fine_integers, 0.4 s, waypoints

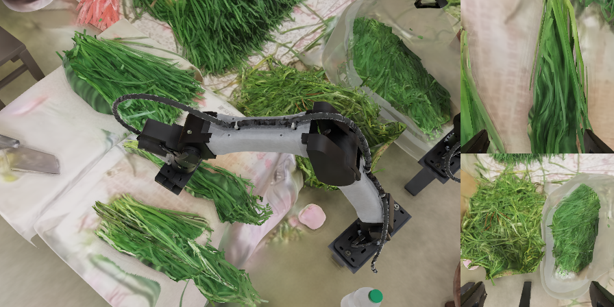R 277 -224 308, 46 -2 -89, 0 -100 2, 93. L 397 447 84, 29 8 -95, 34 -94 3, 87. Camera 18 606 941, 35 -29 -89, -65 -76 0
27708,-22388,30774,30349,12,7340,9320,39710,44697,8382,-30312,-5320,-4793,8651

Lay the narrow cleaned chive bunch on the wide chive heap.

27714,-22383,30786,30347,15,7351,9320,41740,42247,8545,-29940,-5351,-4988,8754
